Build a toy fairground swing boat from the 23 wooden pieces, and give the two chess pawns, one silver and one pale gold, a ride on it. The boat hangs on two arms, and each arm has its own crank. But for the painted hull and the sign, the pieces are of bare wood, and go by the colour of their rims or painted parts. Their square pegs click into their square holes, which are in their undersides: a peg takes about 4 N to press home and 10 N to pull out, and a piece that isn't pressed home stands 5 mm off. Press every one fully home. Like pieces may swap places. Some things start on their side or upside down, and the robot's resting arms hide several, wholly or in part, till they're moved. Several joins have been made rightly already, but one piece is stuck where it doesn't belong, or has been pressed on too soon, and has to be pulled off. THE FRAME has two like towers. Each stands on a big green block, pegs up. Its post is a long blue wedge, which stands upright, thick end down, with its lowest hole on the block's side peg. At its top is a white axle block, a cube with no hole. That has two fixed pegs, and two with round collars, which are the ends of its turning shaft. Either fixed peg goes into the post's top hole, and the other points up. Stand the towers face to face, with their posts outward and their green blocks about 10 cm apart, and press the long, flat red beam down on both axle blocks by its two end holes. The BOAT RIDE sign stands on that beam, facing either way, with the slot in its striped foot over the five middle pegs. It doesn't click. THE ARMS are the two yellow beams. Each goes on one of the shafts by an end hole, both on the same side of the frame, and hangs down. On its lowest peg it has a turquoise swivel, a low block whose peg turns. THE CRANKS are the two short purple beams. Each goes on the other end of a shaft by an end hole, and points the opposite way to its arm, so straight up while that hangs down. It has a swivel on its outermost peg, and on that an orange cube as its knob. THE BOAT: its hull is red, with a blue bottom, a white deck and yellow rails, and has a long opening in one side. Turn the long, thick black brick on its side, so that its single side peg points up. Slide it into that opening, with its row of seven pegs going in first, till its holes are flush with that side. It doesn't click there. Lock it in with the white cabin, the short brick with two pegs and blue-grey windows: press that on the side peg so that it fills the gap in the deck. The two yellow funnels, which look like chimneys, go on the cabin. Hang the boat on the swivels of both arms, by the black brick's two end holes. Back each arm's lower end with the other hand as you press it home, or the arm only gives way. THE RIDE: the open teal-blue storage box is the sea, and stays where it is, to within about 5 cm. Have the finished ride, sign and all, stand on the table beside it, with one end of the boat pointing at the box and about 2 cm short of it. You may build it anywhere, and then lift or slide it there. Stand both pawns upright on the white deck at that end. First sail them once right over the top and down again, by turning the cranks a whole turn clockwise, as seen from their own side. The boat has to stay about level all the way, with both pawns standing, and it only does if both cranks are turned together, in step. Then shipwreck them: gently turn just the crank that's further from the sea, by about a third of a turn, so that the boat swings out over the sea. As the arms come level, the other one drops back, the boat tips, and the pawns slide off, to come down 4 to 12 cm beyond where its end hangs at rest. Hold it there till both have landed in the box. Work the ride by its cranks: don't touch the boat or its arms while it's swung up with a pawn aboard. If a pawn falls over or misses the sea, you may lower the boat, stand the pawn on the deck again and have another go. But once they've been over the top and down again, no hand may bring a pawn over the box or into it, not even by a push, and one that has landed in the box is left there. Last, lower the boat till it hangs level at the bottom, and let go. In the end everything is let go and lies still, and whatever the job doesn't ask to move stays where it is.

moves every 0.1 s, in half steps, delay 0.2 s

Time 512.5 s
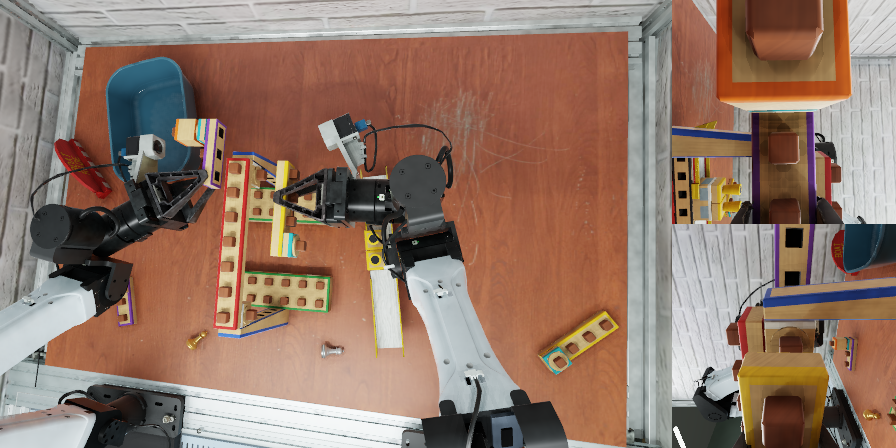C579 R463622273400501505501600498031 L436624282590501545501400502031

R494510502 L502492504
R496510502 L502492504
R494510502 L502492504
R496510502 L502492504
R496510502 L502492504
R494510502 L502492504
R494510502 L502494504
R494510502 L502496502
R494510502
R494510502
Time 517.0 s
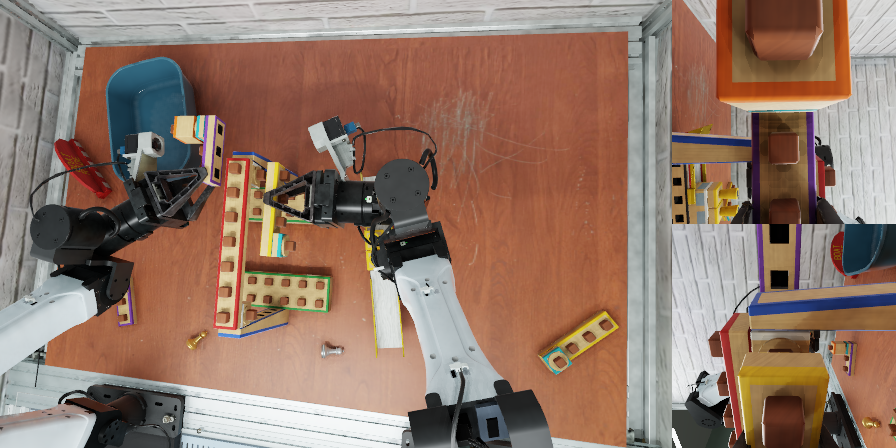C579 R459624273400501506501600499031 L437623282589500545500400500031

hold
hold
R500498500
R498500500
hold
hold
R498498500
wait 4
R498500498
R496500498
R496500498
hold
R496500500
hold
hold
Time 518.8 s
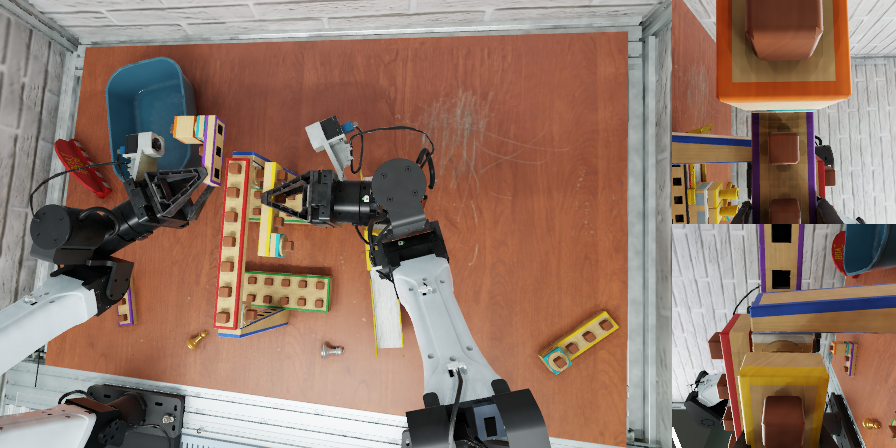C579 R458624273400501505501600500031 L437623282589500545500400500031

R496500502
hold
R496500500
R496500500
R494500500
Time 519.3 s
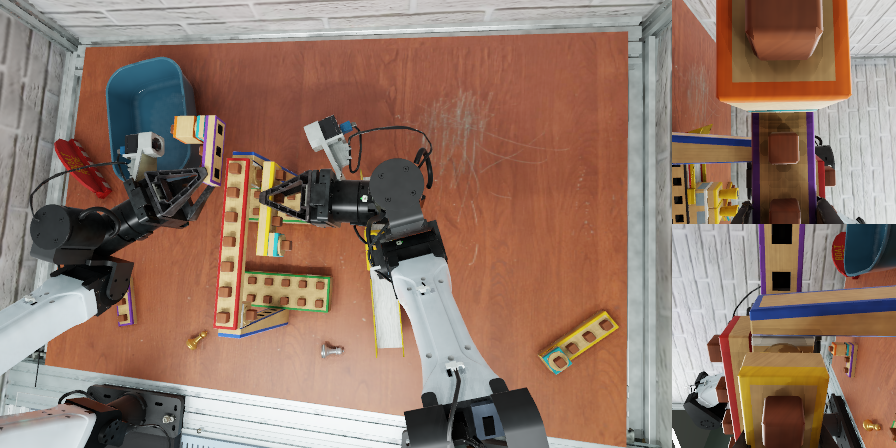C579 R457624273400501506501600500031 L437623282589500545500400500031

R494500500
R494500500
hold
hold
hold
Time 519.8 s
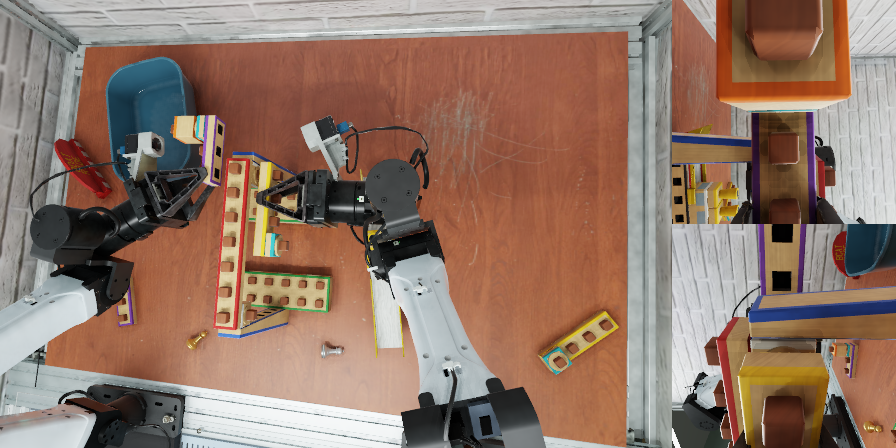C579 R456623273400501506501600500031 L437623282589500545500400500031

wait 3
L502502500
L504502500
L506502500
L508502499
L506500500500500500490
L506500502
L504500502
L504500502500500498490
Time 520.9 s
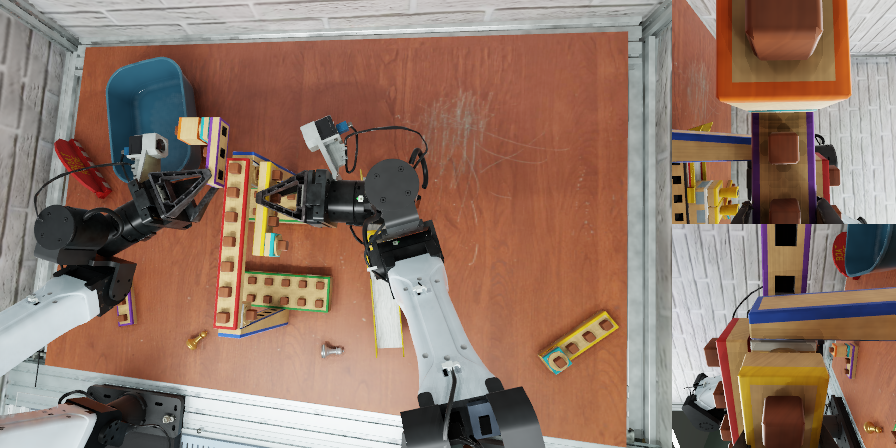C579 R456623273400501506501600500031 L438623282590500544500400500031

L504498504
L504496504
L502494502
L502492502
L500492504
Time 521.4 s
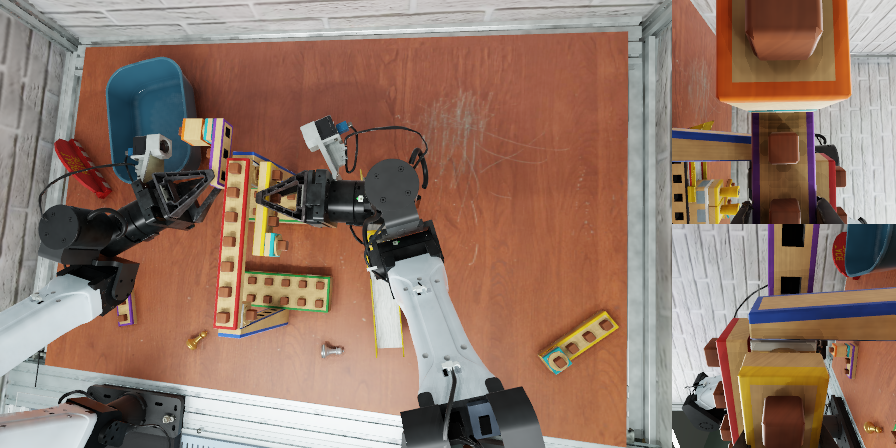C579 R456623273400501506501600500031 L439624282590500544500400502031

L500492504
L500492504
L500492504
L500492504
L500494504
L500494502
L500494502
L500496502
L500496502
L500496502
L500496502
L500496502
L500496502
L500496502
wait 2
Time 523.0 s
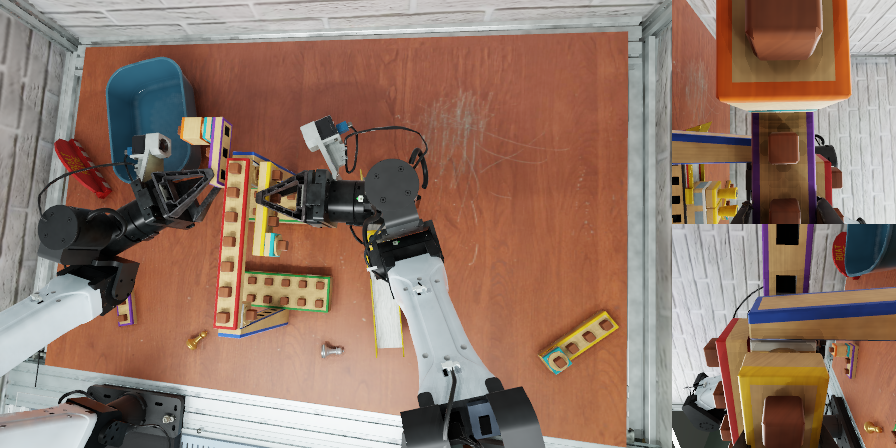C579 R456623273400501506501600500031 L439623282590500544499400501031

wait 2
L502500500
L504500498
L504500498
L504500498
L504500500
hold
L504500500
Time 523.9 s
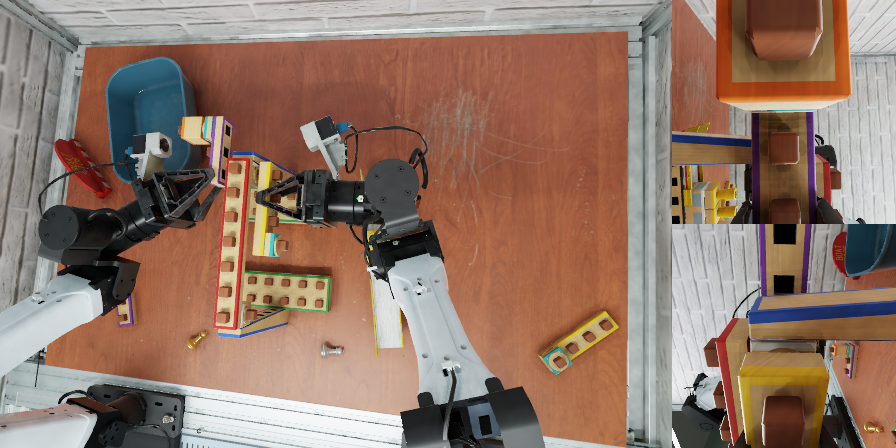C579 R456623273400501506501600500031 L439623282590499544499400501031

L504500500
L504502500
L504502500
L504502500
L504502500
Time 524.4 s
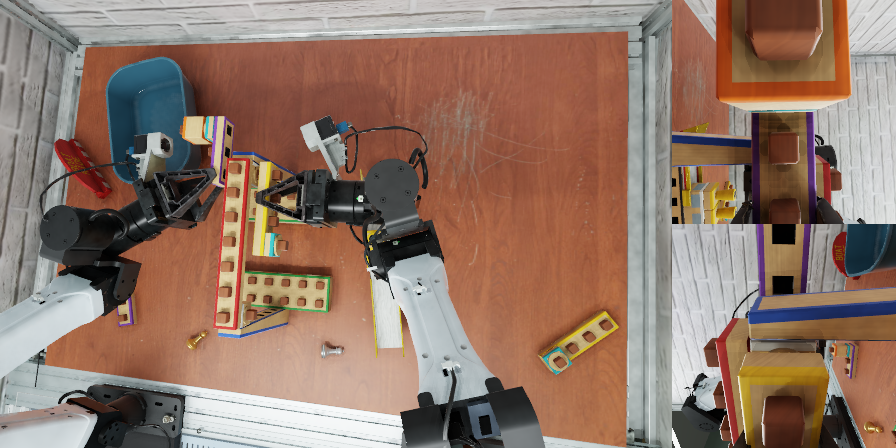C579 R456623273400501506501600500031 L440623282590499544499400500031

L508502497
L510502497500502502490
L510502497
L510502497
L504502500
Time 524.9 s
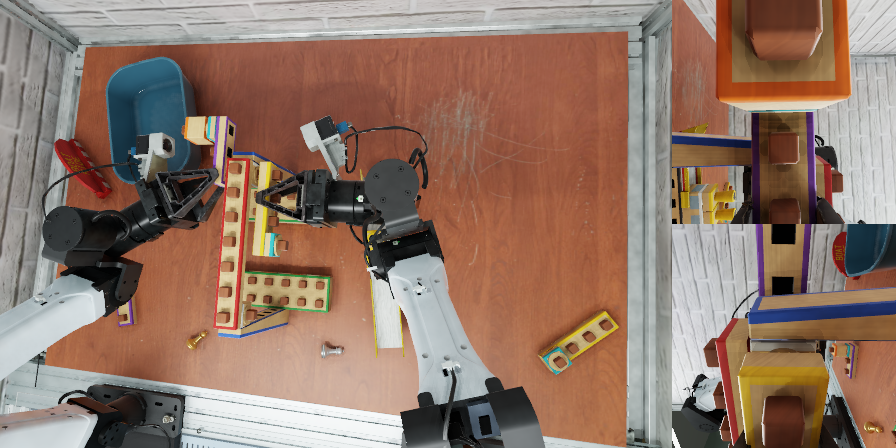C579 R456623273400501506501600500031 L441623282589499545499400500031

L500502502500500500490
hold
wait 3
R491500491500496500490 L513502489500508502490
R481500481500492500490 L527500478500514502490
R468498474500488500490 L538500467500520502490
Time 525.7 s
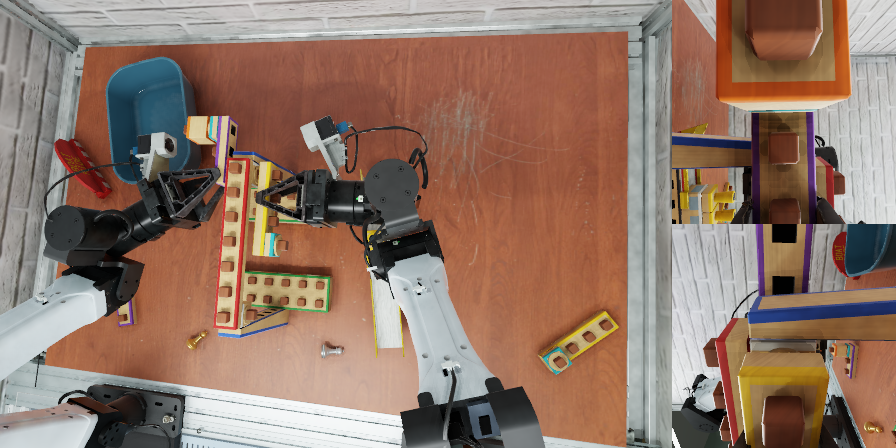C579 R456623273400501506501600500031 L442623282589499545499400501031

R458498467500484500490 L549500457502524502490
R454498463500482500490 L555500450502528502490
R453498461500480502490 L557500446502530502490
R460500463502482502490 L553500449502530500490
R460498463502482502490 L553500451502532498490
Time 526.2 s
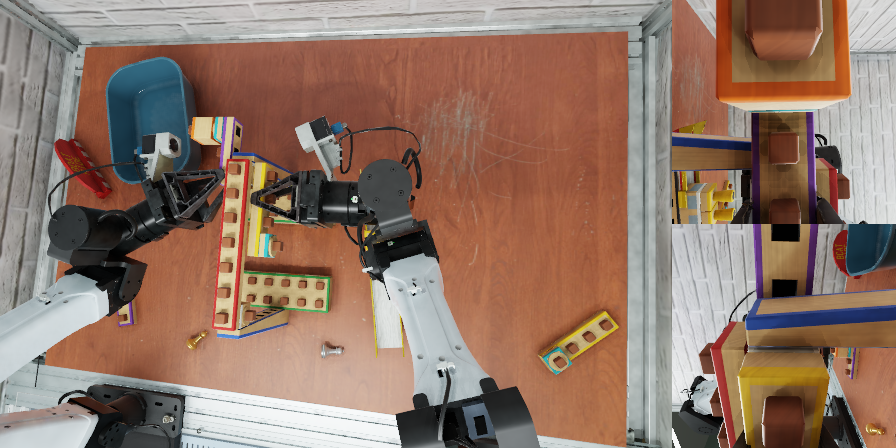C579 R454623273400501506501600499031 L443623282590500544499400501031

R459500461502482500490 L553498449502532502490
R459498459502482500490 L553498447500532504490
R459498459502480500490 L553498447500530506490
R459500459502480500490 L553498445500526506490
R466500466502484500490 L543498453498522504490
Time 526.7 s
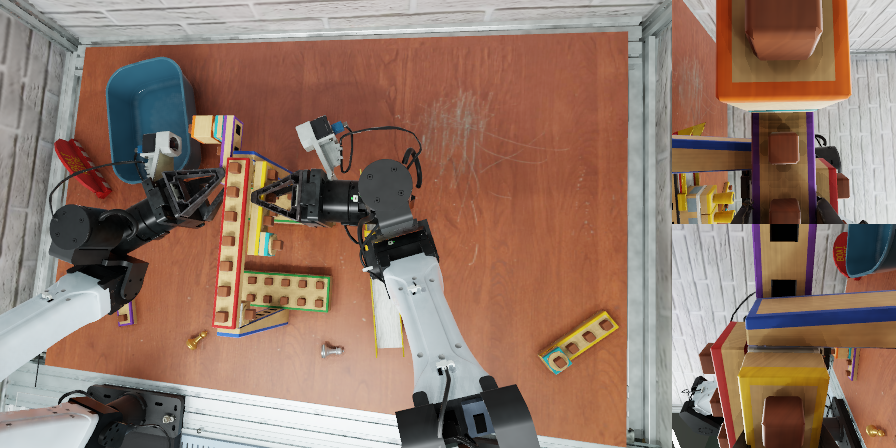C579 R454623273400501506501600500031 L443623282590499544499400500031

R472500472502486500490 L534500464498518502490
R479500479502490500490 L524500472498514500490
R485500485502492500490 L517500481498508500490
R489500489500494500490 L511500485498506500490
R493500492500496500490 L505500490498504500490
R496500494500498500490 L502500494498500500490
R500500498 L498500498
R502502502500500500490 L494500502498496502490
R506502504500502500490 L490502505498494502490
R508502505 L488502507498492500490
R506502506 L488502507498494502490
R506502504 L490502505498494502490
R506502504 L492502505
R506502504 L492502505
R506502504 L492502505
R506502504 L492502505
R506502504 L492502503
R504502502 L492502505
L492502503
L492502503
L492502503
L492502503
L492502503
L492502503
L492502505
L492502503
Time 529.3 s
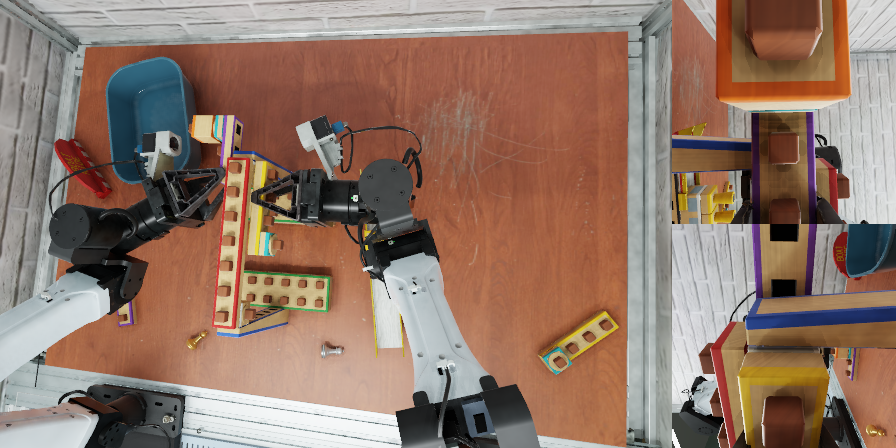C579 R454623273400501506501600500031 L443623282590499544499400500031

L492502503
L492502505
L492502503
L492502503
L492502503
L494502502
L492502503
L494502504
L494502502
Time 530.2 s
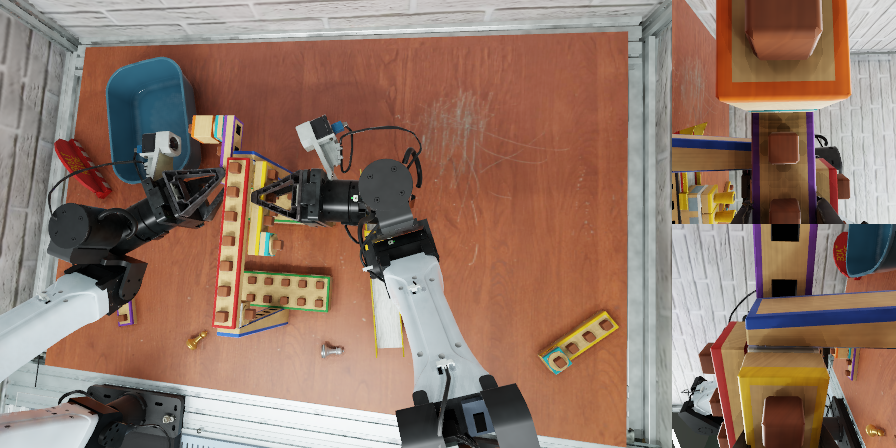C579 R454623273400501506501600500031 L443623282590500544500400500031

L496500502500498500538
L500500500500500500538
L500500500500500500532
L504500494
L503498492
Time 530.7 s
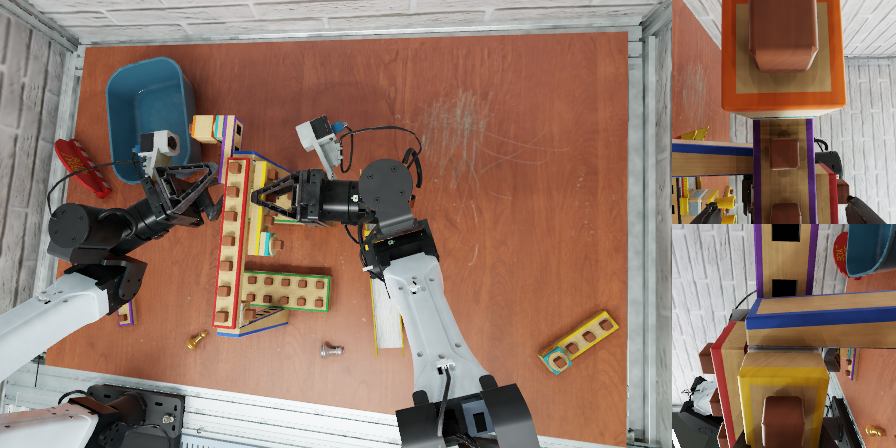C579 R454623273400501506501600500031 L443623283589500546500400500065

L505498490500506500500
L505498490500508500500
L505498490502508500500
L505496490502508500500
L505496490502508500500
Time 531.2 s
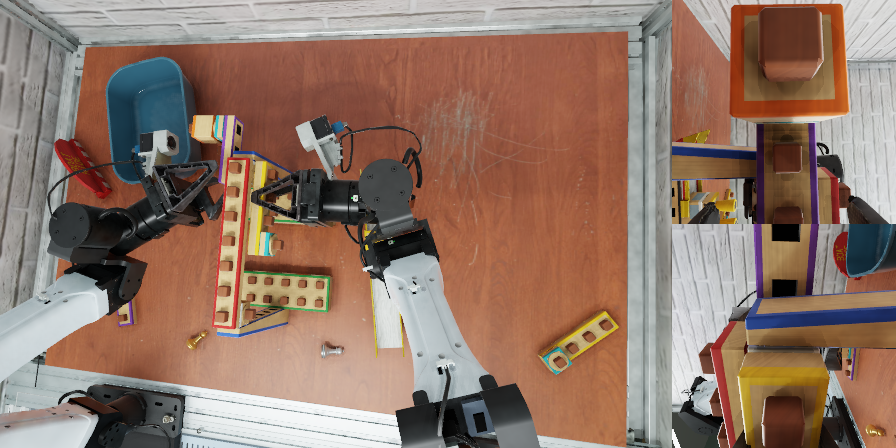C579 R454623273400501506501600500031 L443623284588501547500400501067

L505496490502508500500
L505496490502508500500
L505496490502508500500
L505496490502506500500
L503496492
L504496494
L504496494
L504496494
L502496496
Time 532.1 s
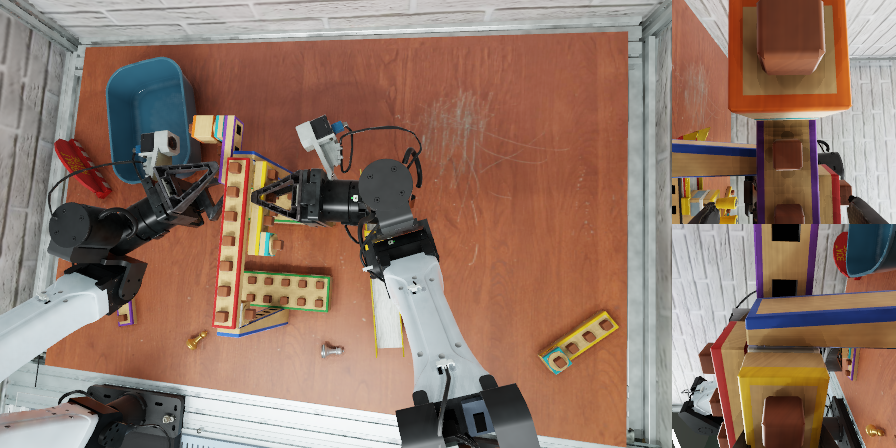C579 R454623273400501506501600500031 L443624283589501546500400501067

L502496496
L502496494
L502496496
L502496496
L502496496
L502496496
L502496496
L502496496
L502496496
L502496498
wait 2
L490500493
L477500487
L455500481
L438504478
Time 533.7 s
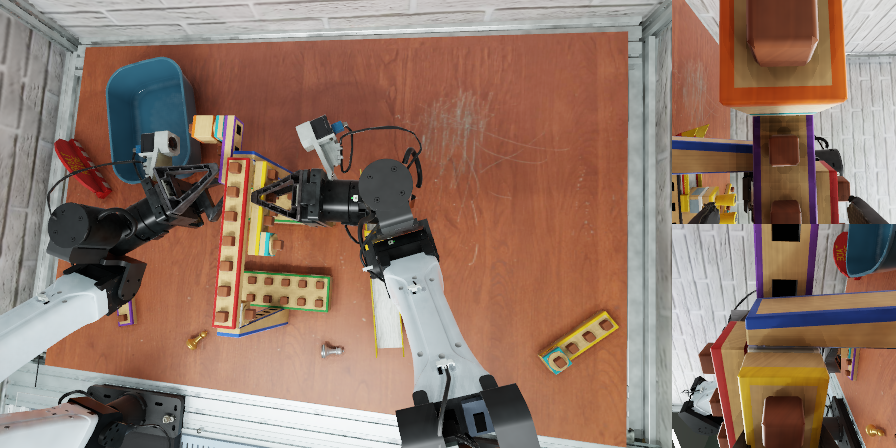C579 R454623273400501506501600500031 L443623282589500545500400500067

L431504482
L429504489
R500502500508500499490 L443504490
R500504500516500499490 L457504489500506500500
R500508502532500498490 L481504487500506500500
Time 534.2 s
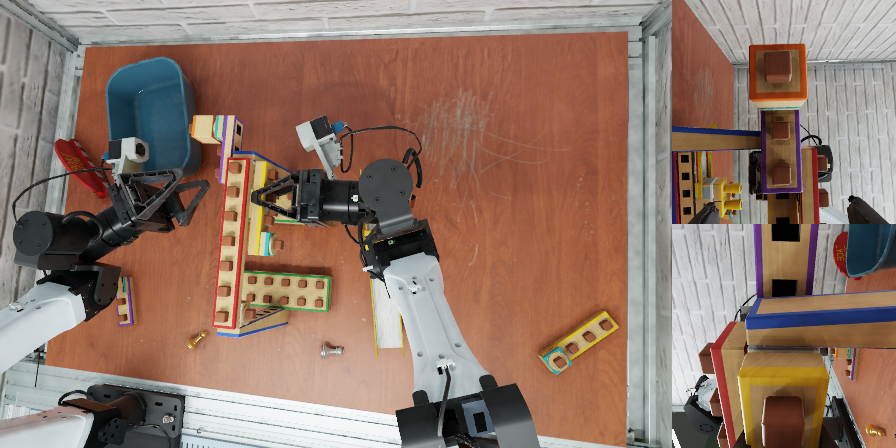C579 R454623273400501506501600500031 L431623281588500547500400500067

R500512502544500497490 L495504486498506500500
R500514504554500497490 L501506488
R500516504560500496490 L501506492
R500516506562500496490 L502508494
R500514506562500496490 L500510494
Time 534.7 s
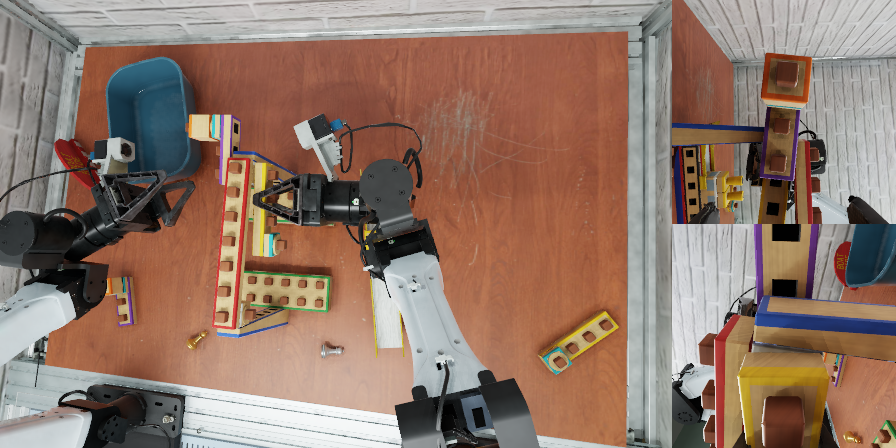C579 R455625274400501506502598517031 L425622281589500545500400499067

R501514508562502496490 L500510496
R499514510562502498490 L500510496
R499512510562500498490 L500510496
R499512512562500498490 L500510496
R499510512562500496490 L500510496
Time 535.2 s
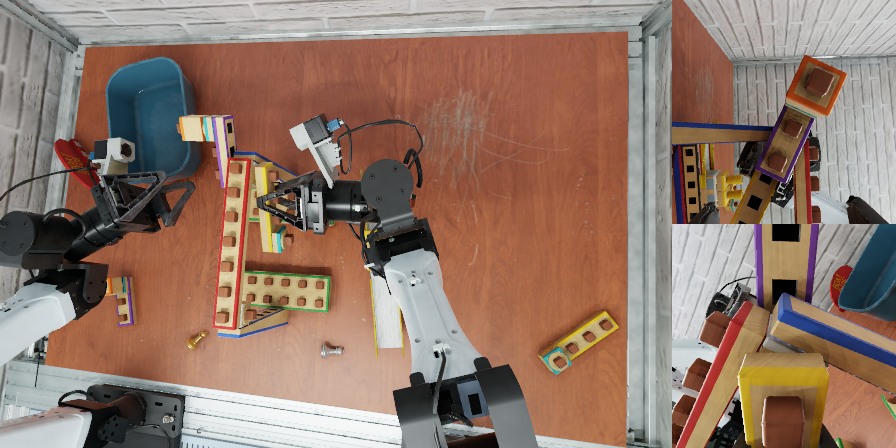C579 R455627274400500506503587549031 L425622280589500545500400499067

R499508516560502496490 L500510496
R499508516560502496490 L500508498
R499506518560502496490 L500504498
R499506520562500496490
R499504520562500496490
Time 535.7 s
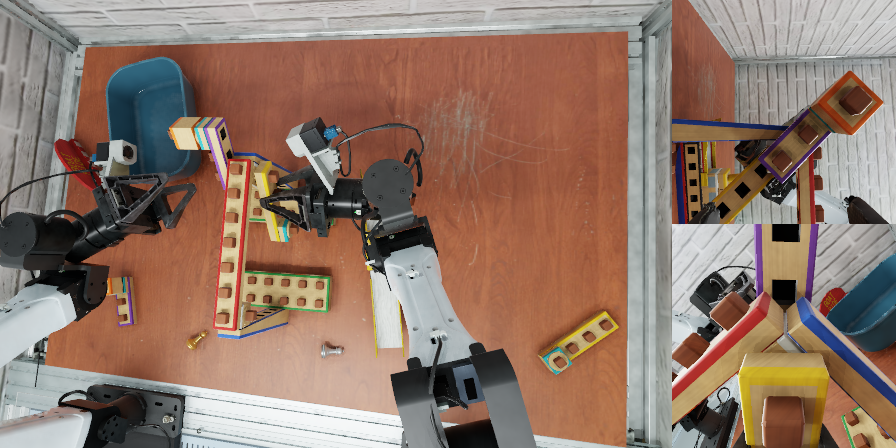C579 R455629276400500507505566575031 L425623280589500545500400500067

R499504520562500496490
R499502518562500496490
R499500520562500496490
R499500520562500496490
R499498520556500496490
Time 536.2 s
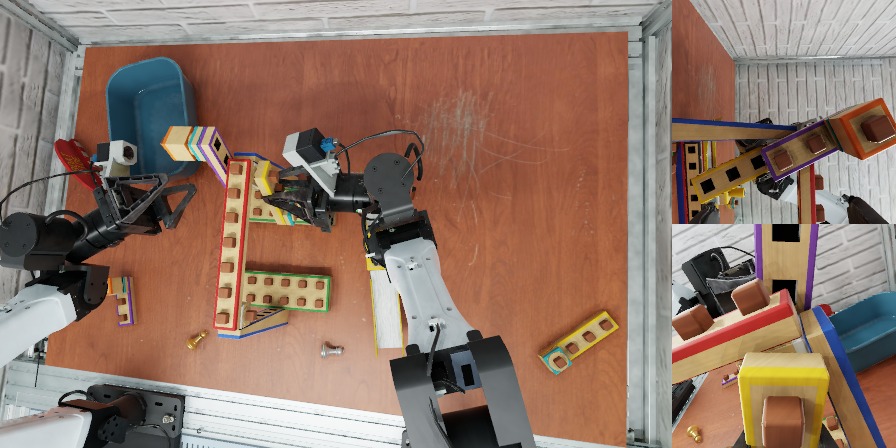C579 R455631278400500506506540591031 L425623280589500545500400500067

R499496518552500497490
R499496516542500497490
R499496514534500498490
R499494510526500498490
R499494508518500499490
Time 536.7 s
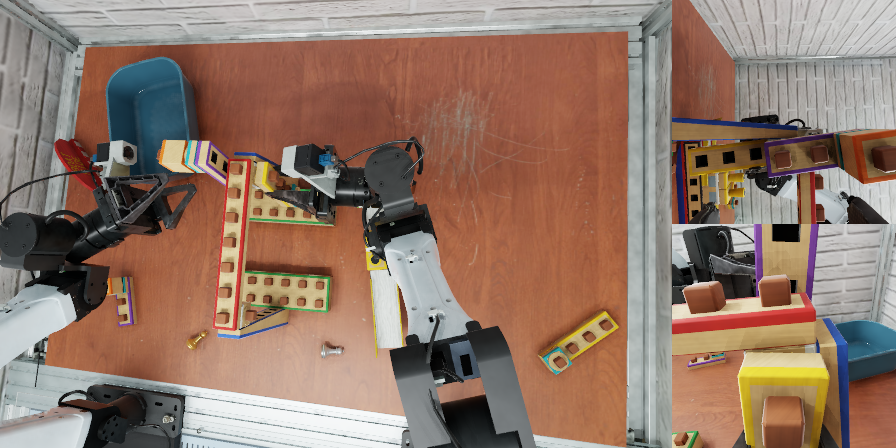C579 R455631281400499507507509599031 L425623280589500545500400500067

R499494508512498499490
R498494506510498499490
R498494506508498499490
R498494506506498500490
R498494506
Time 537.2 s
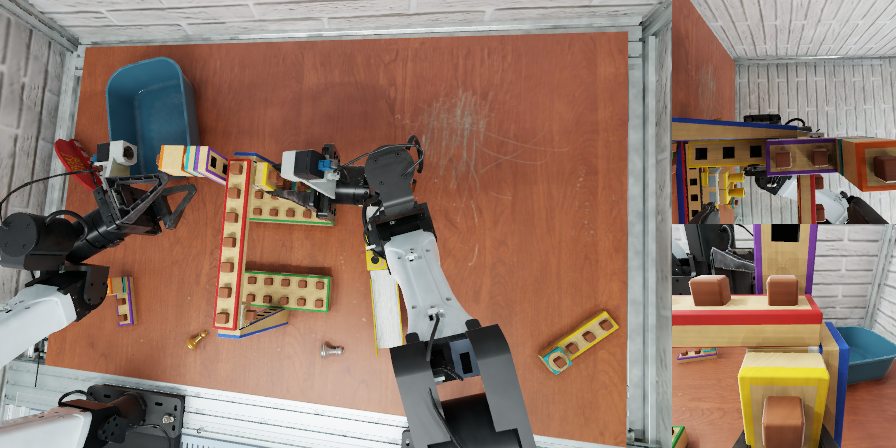C579 R455631281400499507507502600031 L425623280589501545500400500067

R498494506
R498494506
R498494504
R498494504
R498494504
R498494502
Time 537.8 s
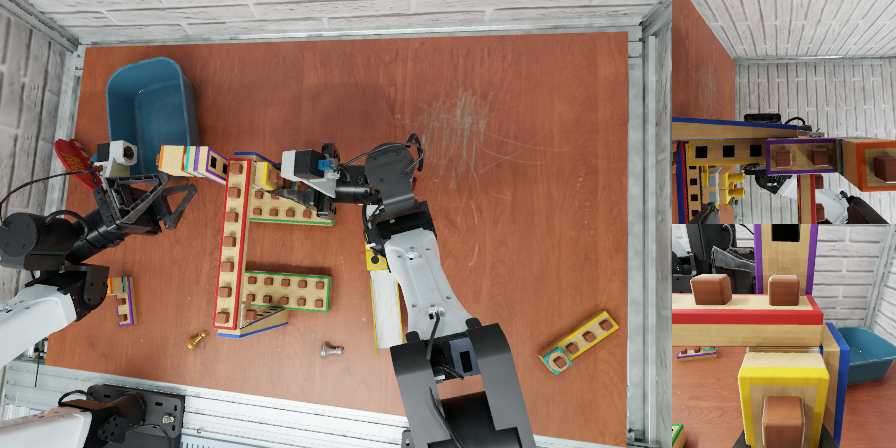C579 R455631281400500507507501600031 L425623280589501545500400501067

R498494502
R498494502
R498494502
R498494502
R498494502
R498494502
R498494502
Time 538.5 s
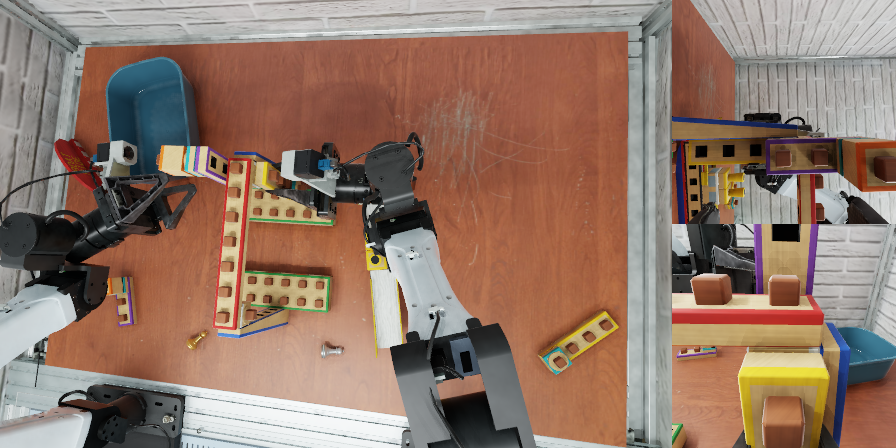C579 R455631281400500506506500600031 L425623280589501545500400501067

R498494502
R498496502
R498496502
R498496502
R498496500
R498496500
R498496500
R498496500502500500516
R498496500502500500516
R498496500502500500515
hold
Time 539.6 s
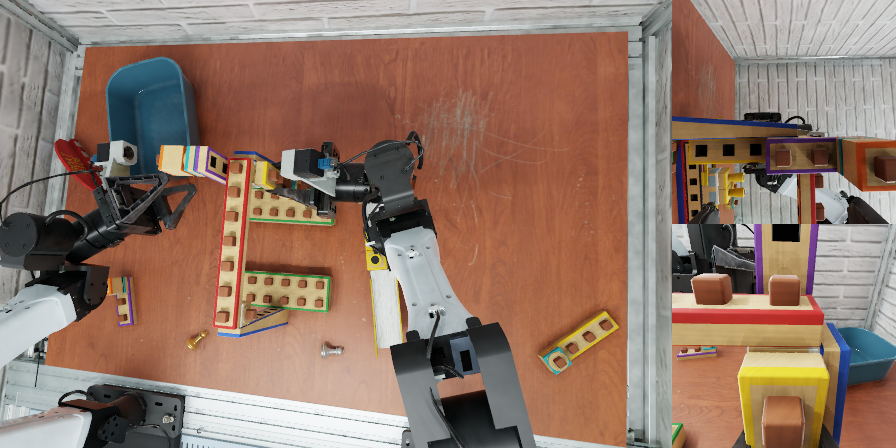C579 R455631282400500506506500600039 L425623280589501545500400501067

hold
hold
hold
hold
hold
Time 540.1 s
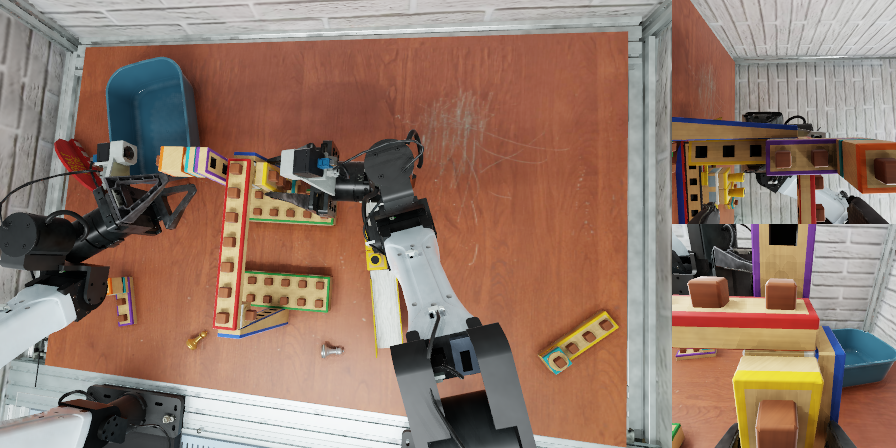C579 R455631282400500506506499600046 L425623280589501545500400501067

hold
R512498497 L507504482500500504500
R524498496 L512510461499500508500
R548498493 L512518437497500518500
R571496489498502500500 L513524425498500526500
R559492484 L509524445500500524500
R558474472492508499500 L503538448496500528500
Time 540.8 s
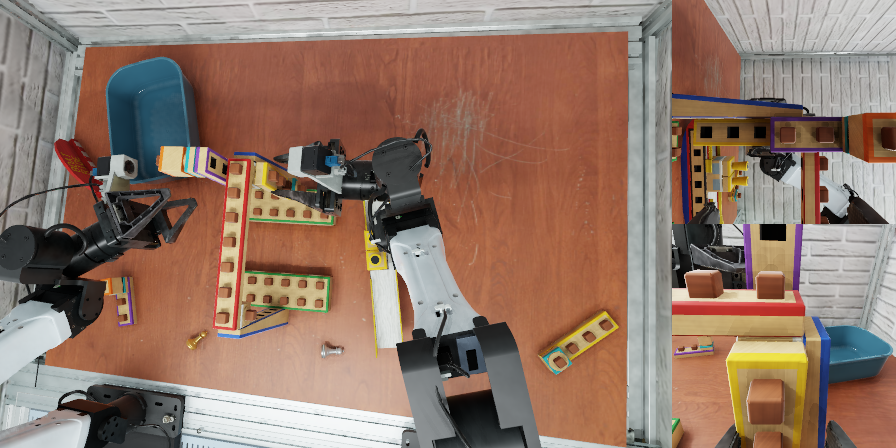C579 R459632283400500508508501600046 L426623273589505545504400502067

R558456460486516495500 L495552446492500533500
R563456450478524493500 L492560430488500539500
R567462456473530492500 L489558425489502541500
R574484463467534490500 L483564425487500545500
R574504465461536488500 L477574425483500547500
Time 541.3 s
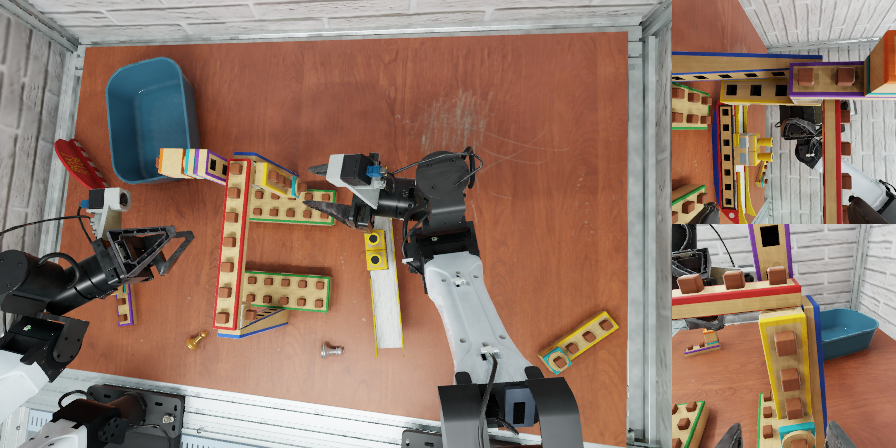C579 R472629278401504517517511598046 L425625260587519545521402502067

R572512461459536489500 L469582422481500551500
R570514459459536489500 L463582418479502553500
R571516457459534489500 L455584417480502555500
R571518457457534489500 L449584417478502558500
R571522455457536489500 L441580422478502560500
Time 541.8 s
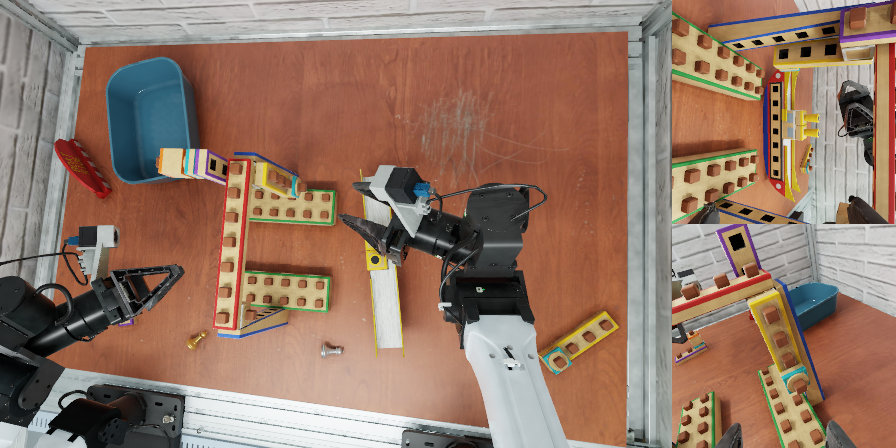C579 R487627272409516537540528587046 L421632247578543545545411506067

R571526451455536489500 L435576426480504559500
R571530449455534491500 L430568434482504559500
R571530449455534491500 L424558441484504559500
R571534447455534491500 L417550451486504559500
R567536444455534491500 L411544458486504559500
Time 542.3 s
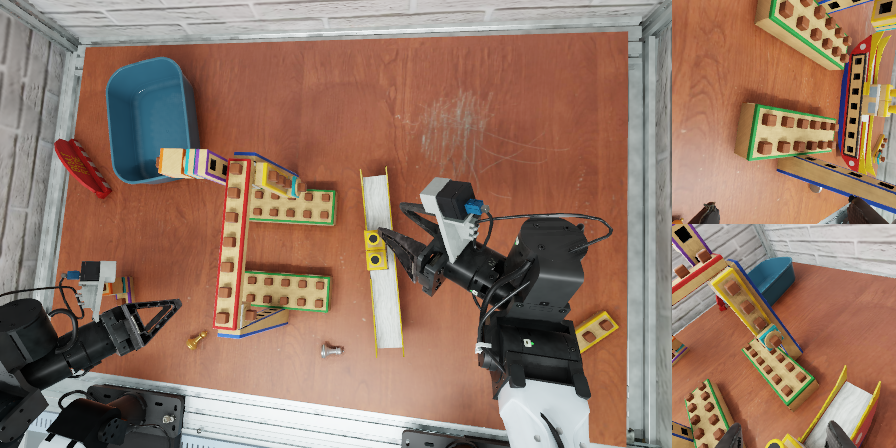C579 R502628266421532552561543567046 L411644233560570539571431514067

R545530455468524494500 L434530470489504543500
R543528455468522494500 L432528474491506543500
R547528455467524492500 L426528477491506543500
R542520461474520494500 L437522482492504537500
R544514463476522494500 L431522484490506539500
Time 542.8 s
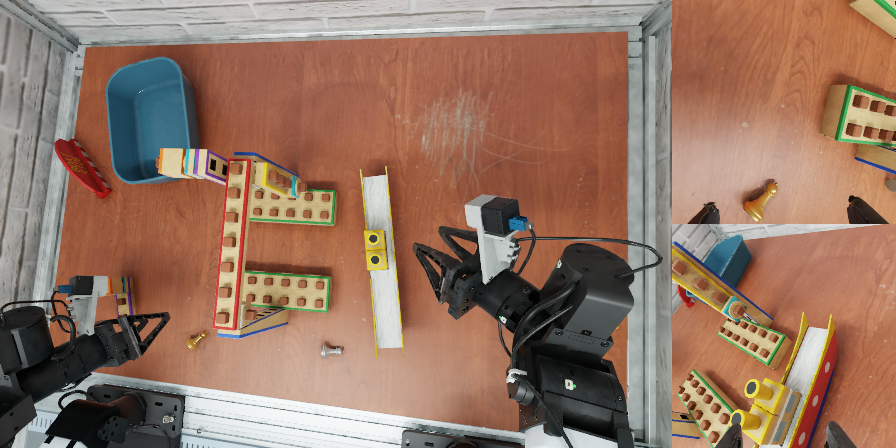C579 R514632259434548558574551543046 L397652227537587534588455518067

R546510465475522492500 L425526487491506541500
R542506471480520493500 L429524491490506537500
R550504469477524491500 L427524493490506537500
R558506464473526490500 L425528493486508537500
R568510460469532488500 L424528499488506535500
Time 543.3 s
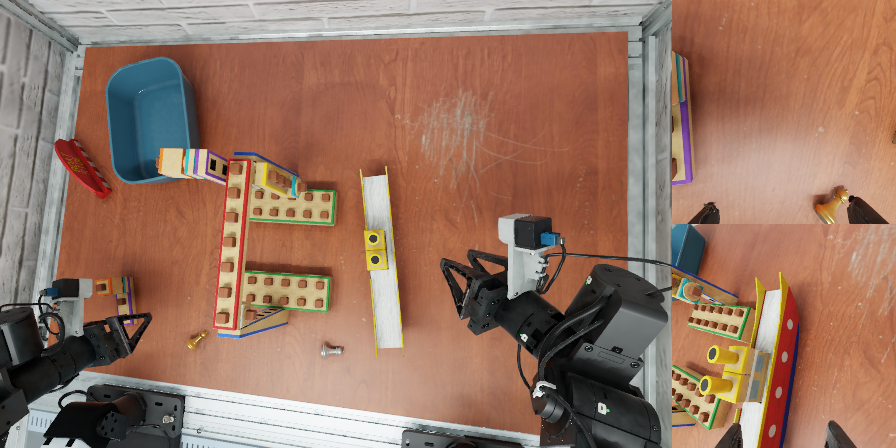C579 R523637253445561557582554521046 L384656225517593532595476520067

R571512455467534488500 L428526505488508531500
R569518451465534488500 L441520510492508525500
R569520451463534490500 L451516511493508518500
R571520451463536490500 L465510512497508514500
R571524453461536490500 L473504512499506510500
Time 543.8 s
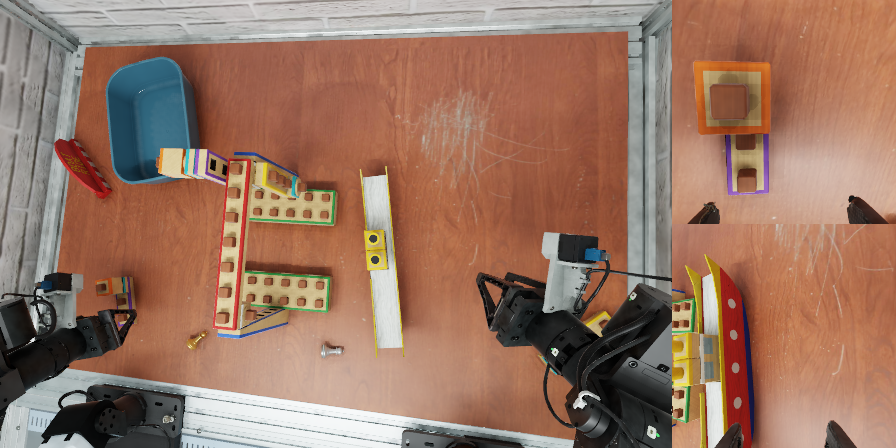C579 R535640247460574554587550496046 L373660226502596527598492520067

R571532451459538493500 L483502509499506508500
R569536451459538493500 L484504507496504506500
R571536451459538493500 L488502505496502504500
R571536451461538490500 L490502505
R573536453461540490500 L492500503
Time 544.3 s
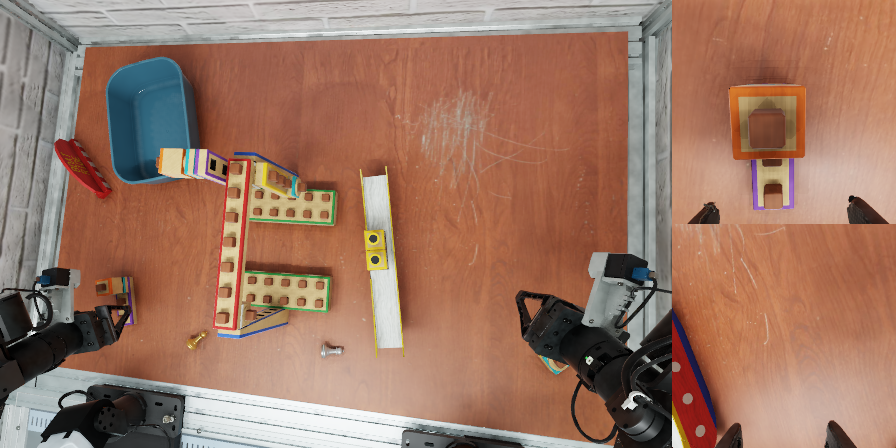C579 R550645239476587542586539467046 L368662227497596526598498518067

R573536451461540490500 L494500502
R575538451461540490500 L494500502
R571536453463538490500 L494500502
R550526465471530492500 L494500502
R542522469475526492500 L494500500
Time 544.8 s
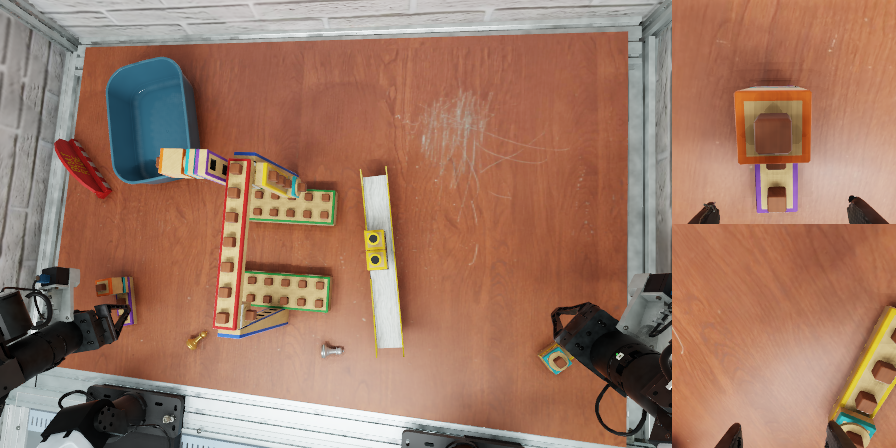C579 R565654230491597522576521439046 L368662228496596526598499518067

R536518474480522493500 L496500500
R535518476482522495500 L496500500
R531518478484520495500 L496500500
R525514482486516497500 L496500500
R523512486490514497500 L496500500
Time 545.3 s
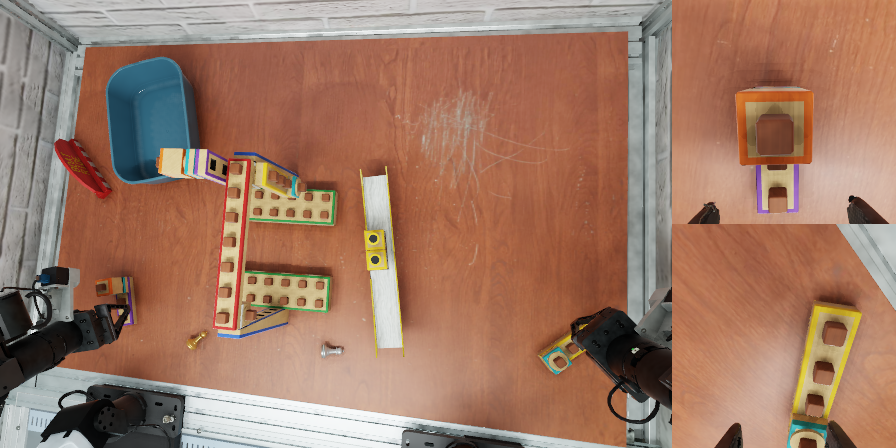C579 R573659225497600509568509427046 L368662228496596526598499518067

R517506491492512497500 L496500500
R515508491494512496500 L496500500
R516508493494512496500 L496498502
R514508493494510498500 L496496502
R512508495496510498500 L498494504
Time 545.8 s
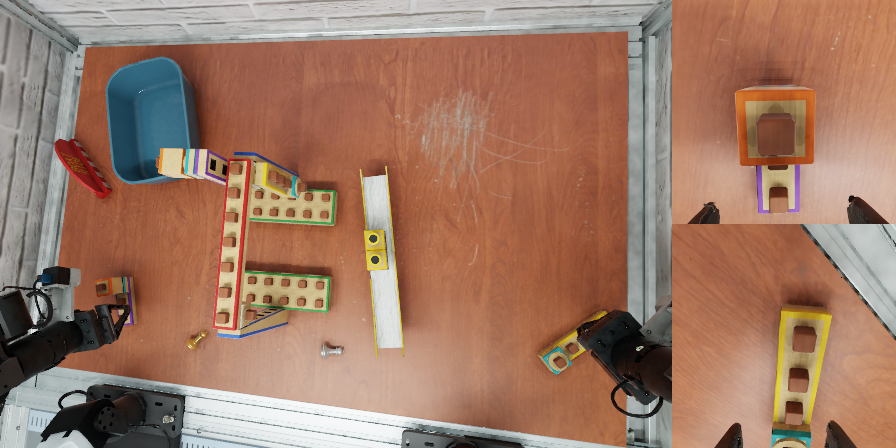C579 R576661223498600504564504423046 L368663227496597525598499518067

R512506495496508498500 L498494502
R512504497498508496500 L500496502
R510504495498508498500 L500496502
R508502497498508498500 L500496502
R506502498498506498500 L500496502
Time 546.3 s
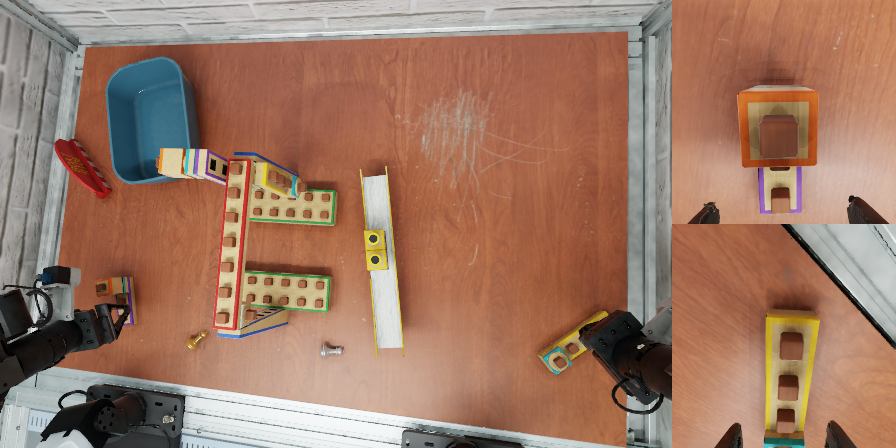C579 R577662222499600501562502422046 L367663227496597525598499518067

R506502498498506498500 L500496502
R506502498 L500496502
R504502498
R504502498
R504502498
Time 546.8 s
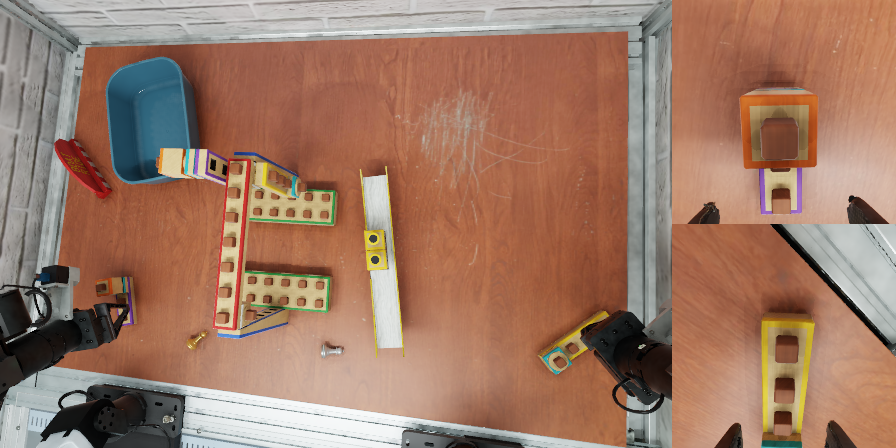C579 R578663222500600501562501421046 L367662228496597525598500518067

R502502498
R502502498
R502502498
R502502498
R502502498
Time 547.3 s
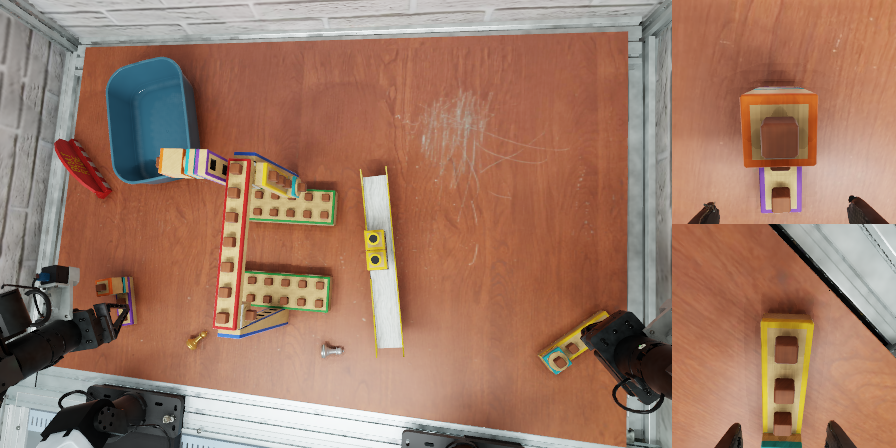C579 R578663222500600501562501421046 L367662228496597525598500518067

hold
hold
hold
hold
hold
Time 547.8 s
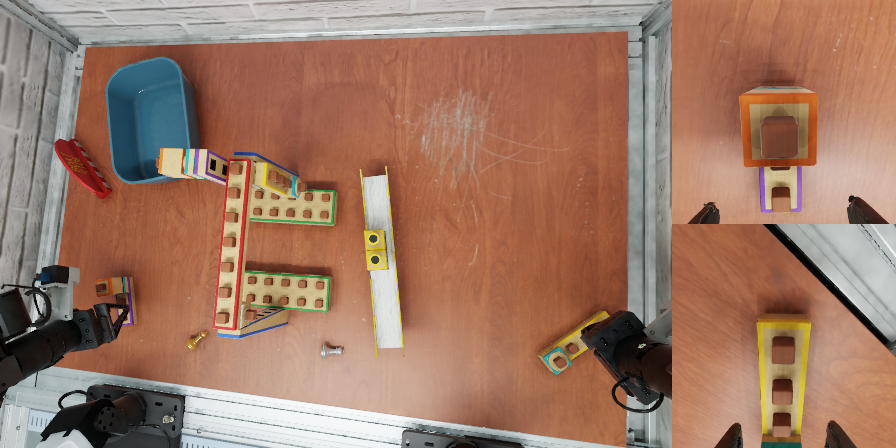C579 R578663222500600500560500420046 L367662228496597525598500518067

R502510500500500500521 L498508504
R502518502500500500521 L498518506
R502532502500500500511 L497530510
R500538498 L497538512
R496538494 L499538508
